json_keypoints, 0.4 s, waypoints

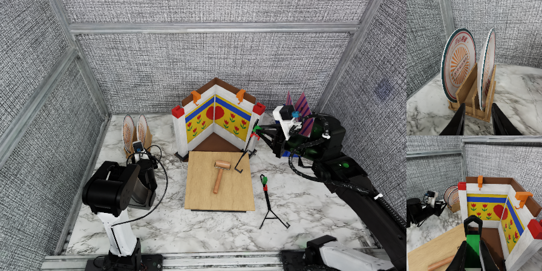R 307 -122 355, 63 76 -18, 77 -64 0, 16. L 409 323 116, 93 34 -13, 34 -94 -1, 32. Camera -151 66 873, 65 -1 -76, -2 -100 0
{"right": {"points": [231.4, -212.3, 376.0, 293.1, -110.1, 354.6, 320.7, -133.1, 354.6]}, "left": {"points": [297.5, 282.2, 131.4, 418.2, 298.9, 115.5, 400.1, 347.9, 116.1]}}

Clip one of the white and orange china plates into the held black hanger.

{"right": {"points": [231.6, -212.2, 376.4, 299.5, -115.1, 355.1, 314.9, -127.9, 355.1]}, "left": {"points": [329.3, 288.5, 125.2, 450.0, 304.4, 109.5, 432.5, 353.2, 110.2]}}
